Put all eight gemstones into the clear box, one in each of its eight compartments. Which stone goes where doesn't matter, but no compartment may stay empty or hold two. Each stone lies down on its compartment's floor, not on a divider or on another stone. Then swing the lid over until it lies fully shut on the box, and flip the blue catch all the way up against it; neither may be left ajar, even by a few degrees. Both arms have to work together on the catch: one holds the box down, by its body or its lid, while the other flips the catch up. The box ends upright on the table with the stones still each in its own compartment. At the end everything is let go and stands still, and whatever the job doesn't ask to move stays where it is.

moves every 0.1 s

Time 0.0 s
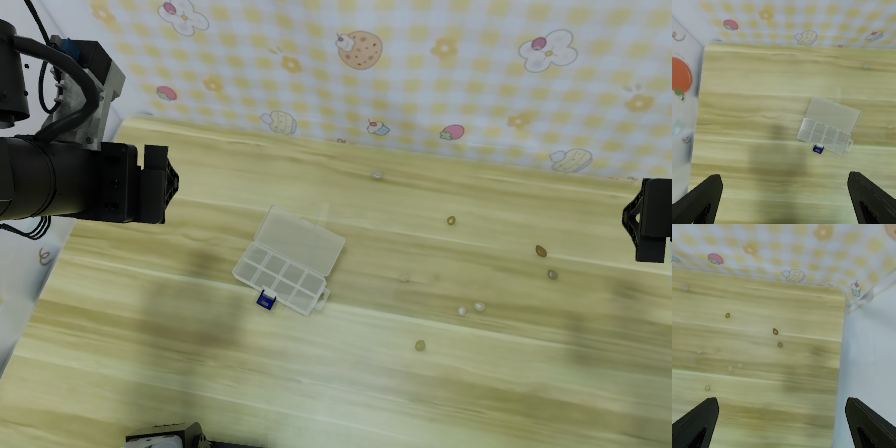C566 R576605296504588548600499493092 L442604309506587549599499489093

L512509499498502501495
L524518499495503502495
L523516499496502501500
L522515499497501502492
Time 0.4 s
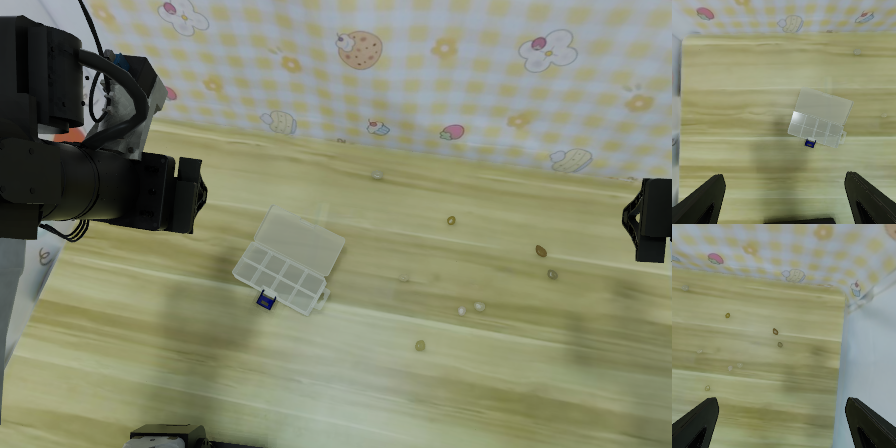C566 R576605296504588548600499493092 L449609308508590544598499483086

L525518500496501503492
L530522499495502503500
L530523500495501503492
L530525501494500503492
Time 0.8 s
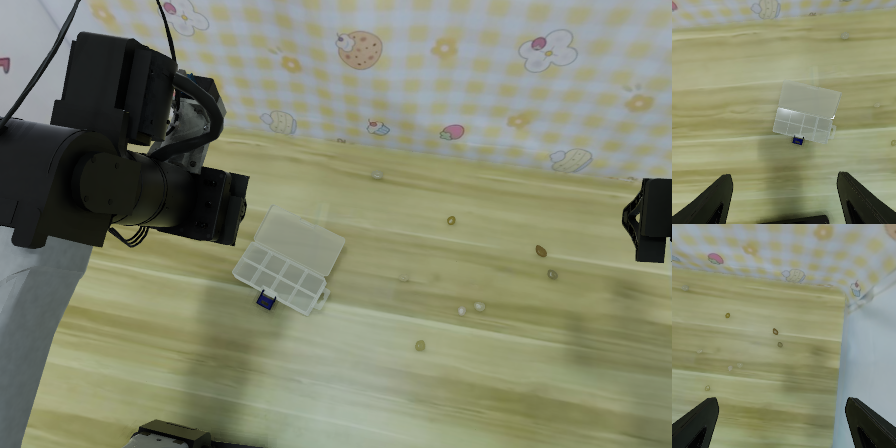C566 R576605296504588547600499493092 L461617307509592537597501476076

L530525501494500503500
L530525501494500503493
L531525501494500503493
L531525501495500503500
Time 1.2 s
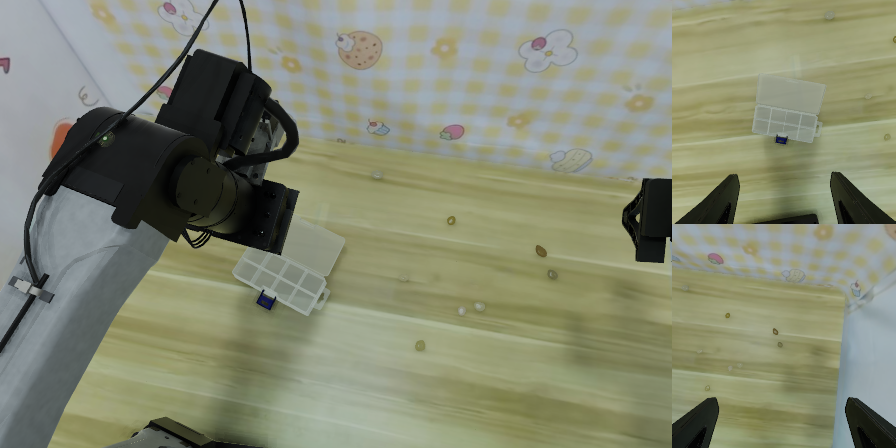C566 R576605296504588547600499493092 L472625307507595529596501471068

L531525501495501503492
L531525500494501503492
L532525500494501503500
L533526500495501503493
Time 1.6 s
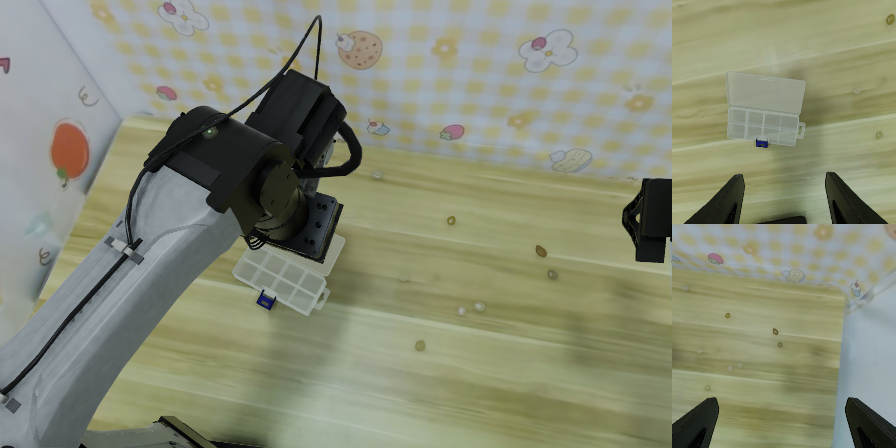C566 R576605296504588547600499493092 L483634306505598521594502466059

L533525501496501502493
L532524501496501502500
L532525501496501502494
L534525501496501502494
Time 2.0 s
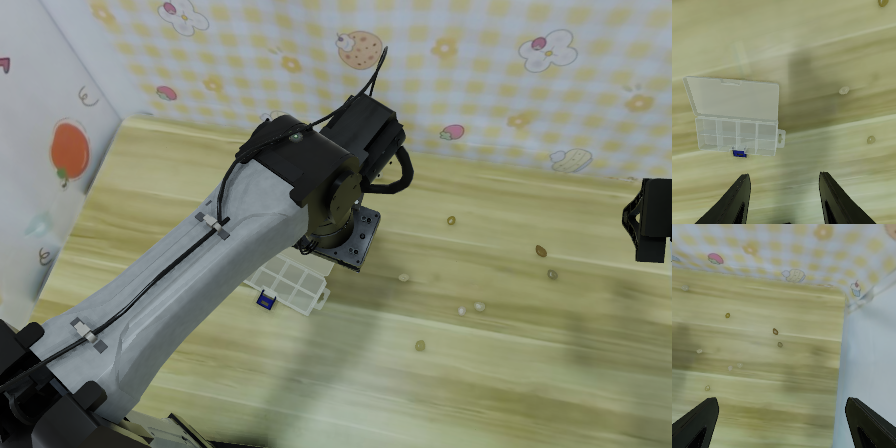C566 R576605296504588547600499493092 L494644305502599514592503462050

L535523502496502501500
L536523503497502500493
L538521505497502499493
L538521503496503499500
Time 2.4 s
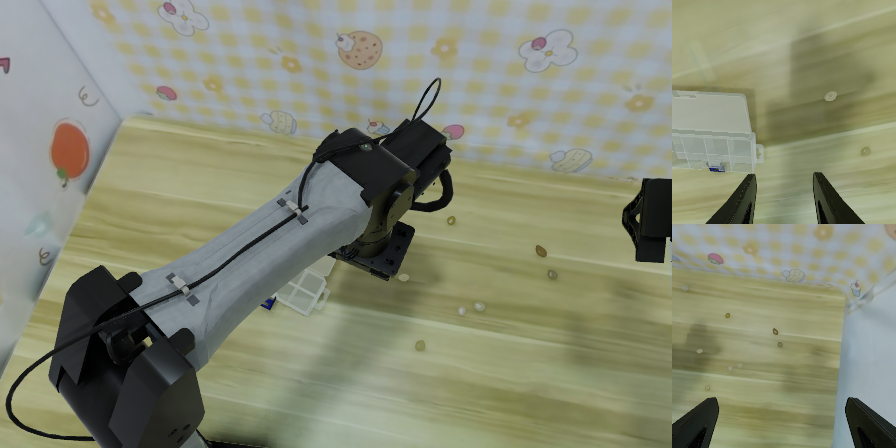C566 R576605296504588547600499493092 L503654305498600507591505458043

L537524503495504499491
L534525503495504499491
L530523503495504498495
L525517503496503498500
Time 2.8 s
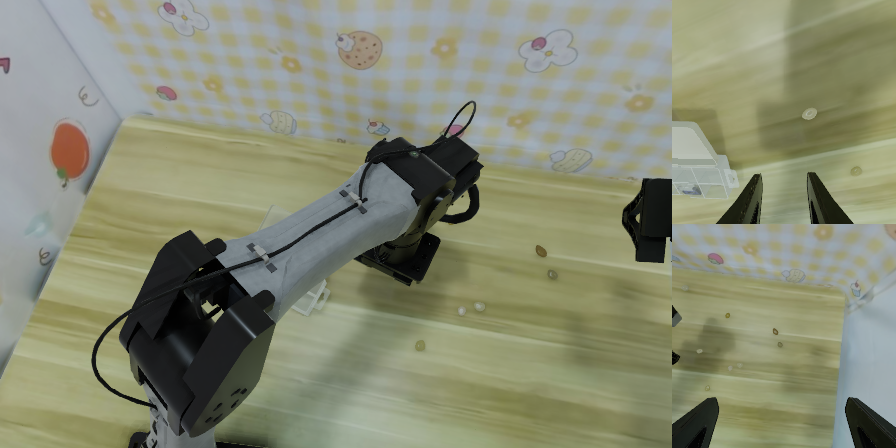C566 R576605296504588547600499493092 L511664304495600499589504454034

L521513503498502497500
L518511503500501496500
L515510503501501497500
L511510501
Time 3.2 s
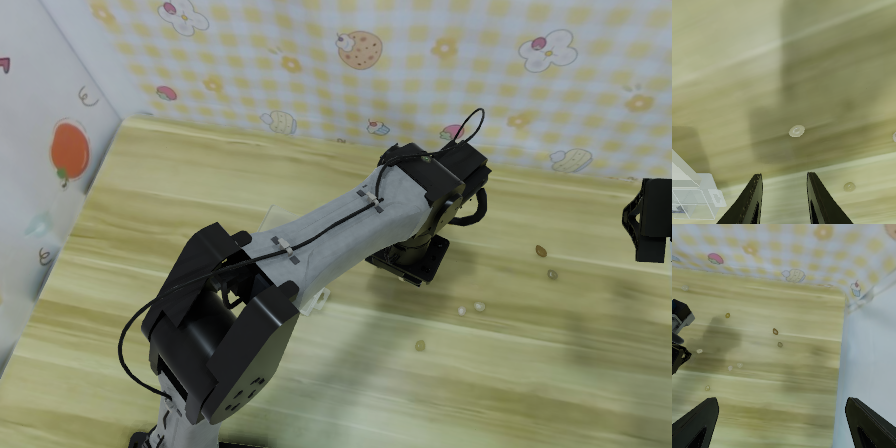C566 R576605296504588547600499493092 L515668305498600499588502453034

L509511500
L507511499
L506512499
L506513498
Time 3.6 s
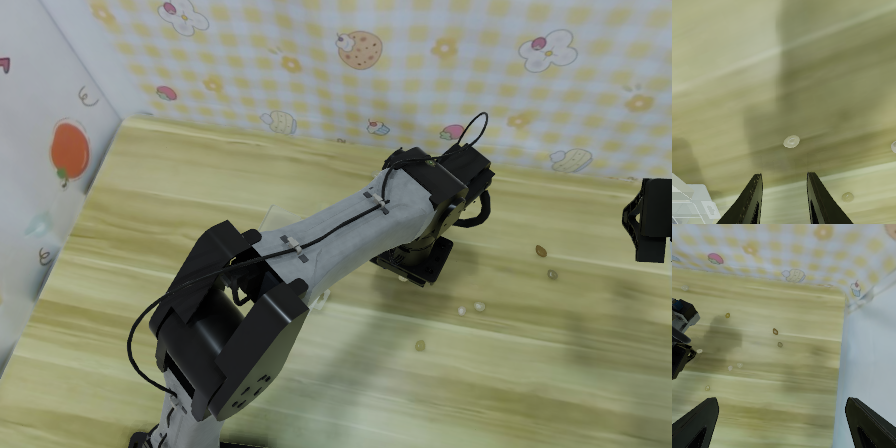C566 R576605296504588547600499493092 L516670306498600500588501452034

L504513497
L503511496
L502507497
L503506498
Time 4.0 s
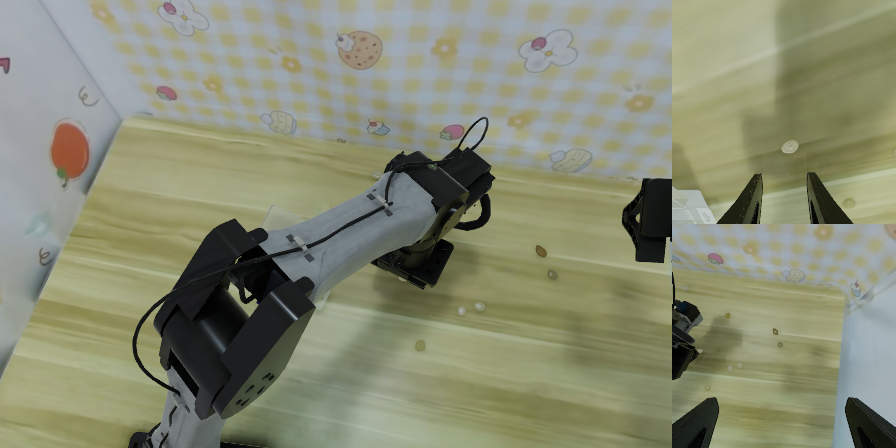C566 R576605296504588547600499493092 L516672306498600500588502452034

L503506498
L503506498
L502504498
L501502498
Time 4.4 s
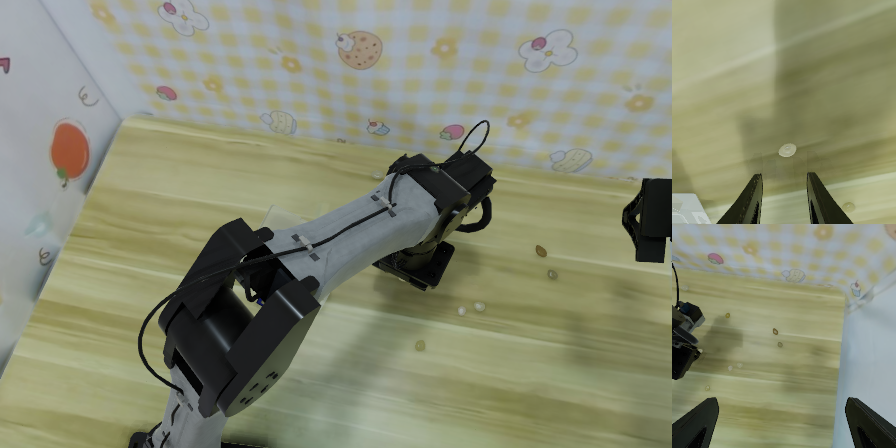C566 R576605296504588547600499493092 L517673305498600499588502452034

hold
hold
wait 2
L501505501
L502510502
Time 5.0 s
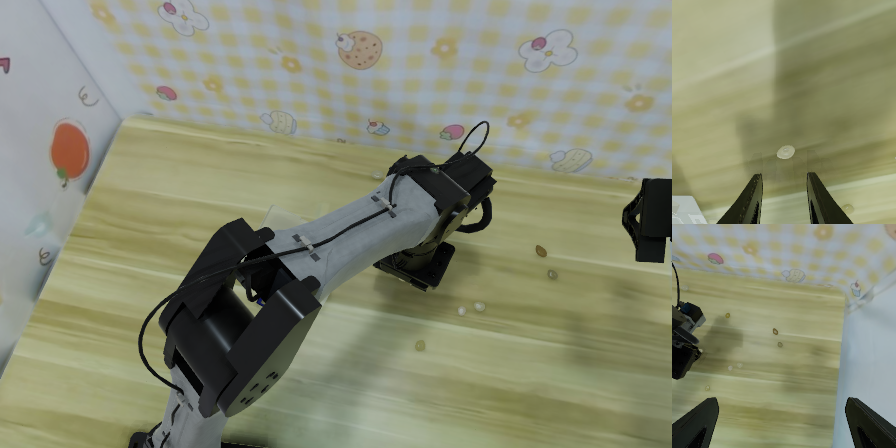C566 R576605296504588547600499493092 L518674305499600499588501453034

L502512501
L500510500
L500508500
L500508500
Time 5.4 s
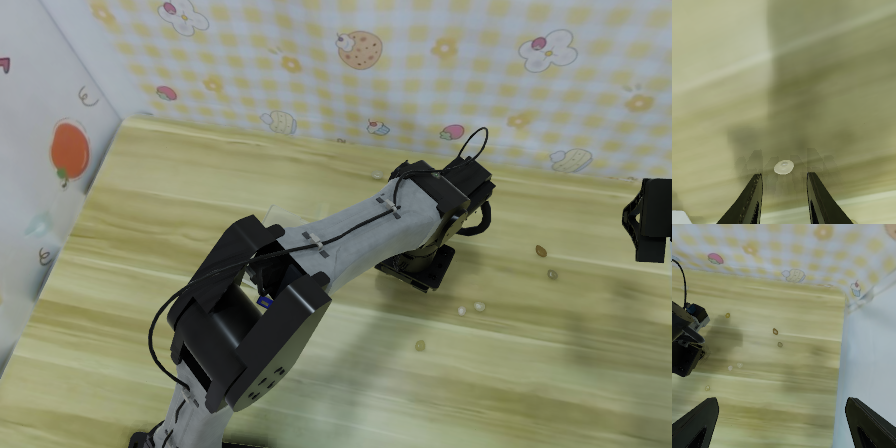C566 R576605296504588547600499493092 L518677306498600499588501453034

L500507500
L499507499
L499508500
L499506500
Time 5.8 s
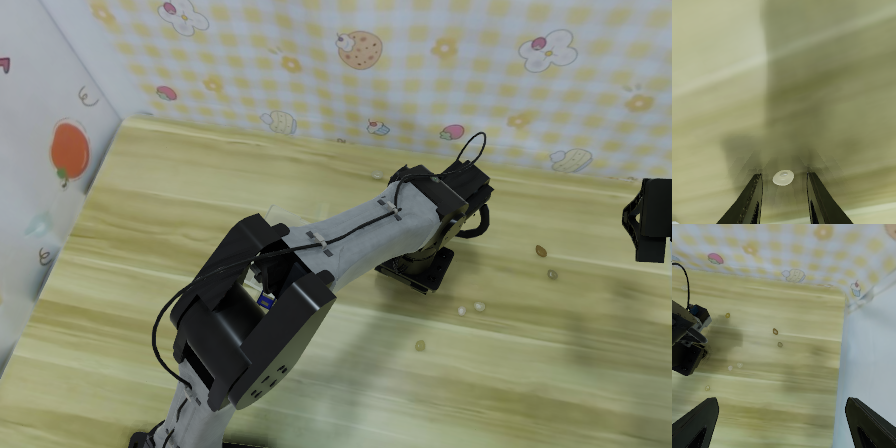C566 R576605296504588547600499493092 L518679306498600499588501453034

L499504499
L499502500
L499502499
L499502500
L499502500
L499503499
L499502499
L499503499
L499502500
L499502500
L499502500
L499502500
L499502499
L499502499499500500474
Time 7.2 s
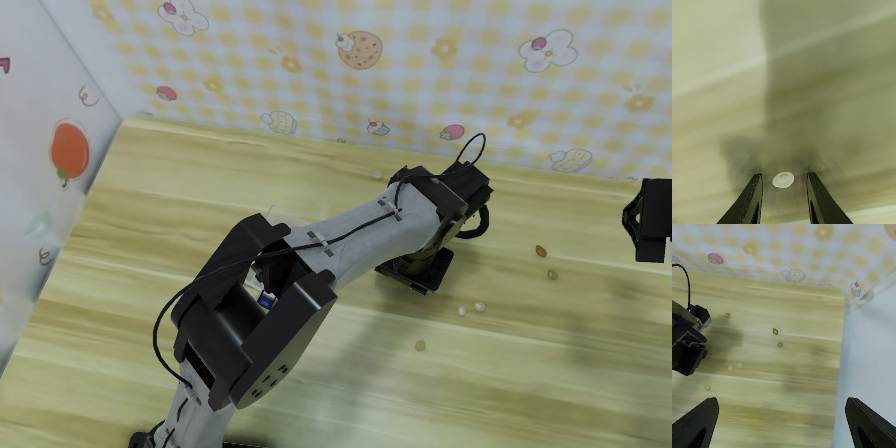C566 R576605296504588547600499493092 L518680306499600499588500453026

L499502499499500500474
L498502500500500501489
L498502500500500501494
L498502500500500501494
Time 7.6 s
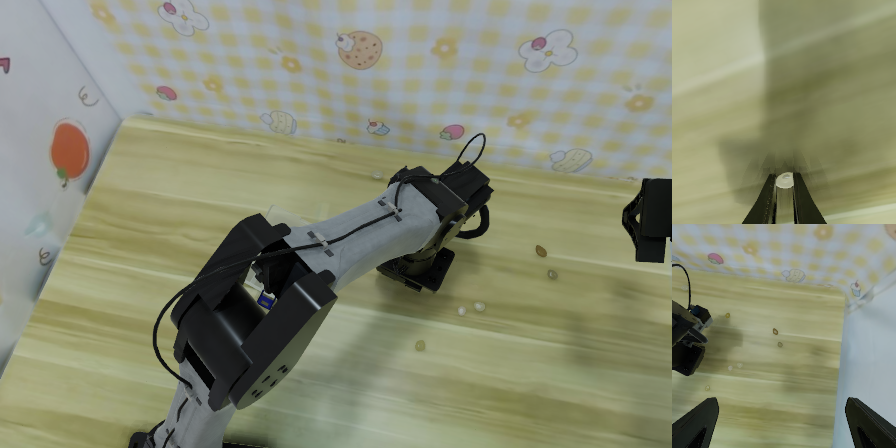C566 R576605296504588547600499493092 L519680305500600499588500453013

L498502500500500501494
L498485500
L498469500
L498447503
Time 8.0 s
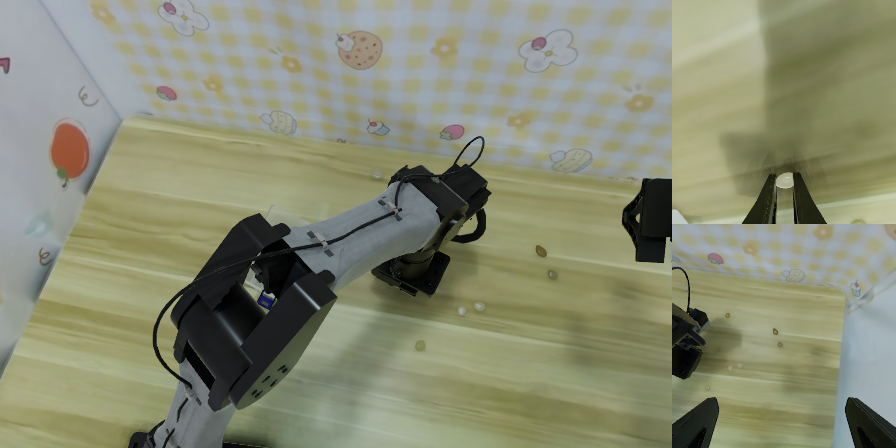C566 R576605296504588547600499493092 L515678303494600494588502453013

L506427512505500495490
L496435518508500492490
L482449520509500491490
L468460519508501493490
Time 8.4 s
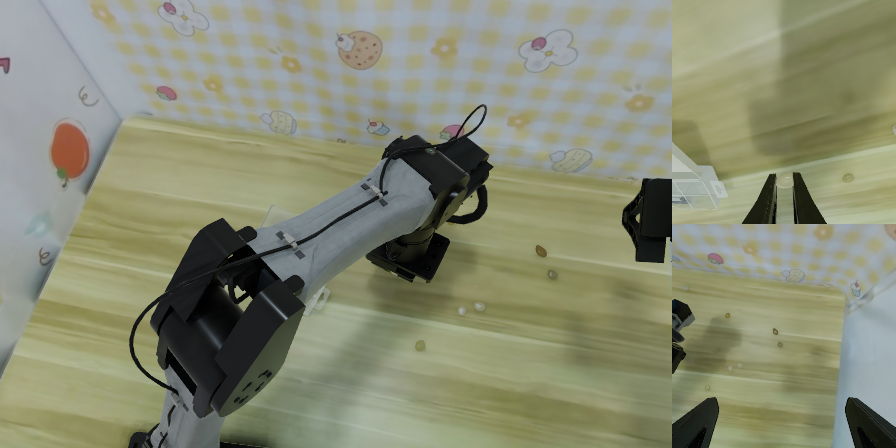C566 R576605296504588547600499493092 L512666305495600495588502453013

L459470517507501495490
L458476514507502496490
L459478515508503495490
L473478513508503496490
